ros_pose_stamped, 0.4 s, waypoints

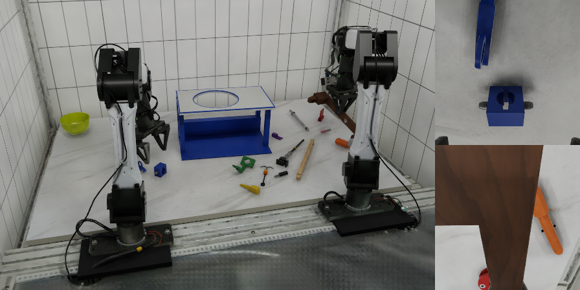R 308 -400 147, 0 0 -100, 14 -99 0, 12. L 306 217 71, -16 -19 -97, 74 -67 1, 83. Camera -759 259 685, 85 -19 -49, -22 -98 0
right_pose: {position: {x: 0.3083, y: -0.3997, z: 0.1473}, orientation: {x: -0.998, y: -0.068, z: 0.001, w: 0.001}}
right_gripper: {position: 0.0118}
left_pose: {position: {x: 0.3065, y: 0.2174, z: 0.0705}, orientation: {x: 0.907, y: 0.402, z: -0.111, w: 0.055}}
left_gripper: {position: 0.0832}

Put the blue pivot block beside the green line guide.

right_pose: {position: {x: 0.3084, y: -0.3996, z: 0.1473}, orientation: {x: -0.998, y: -0.069, z: 0.001, w: 0.001}}
right_gripper: {position: 0.0000}
left_pose: {position: {x: 0.2967, y: 0.2132, z: 0.0392}, orientation: {x: 0.907, y: 0.401, z: -0.120, w: 0.052}}
left_gripper: {position: 0.0840}
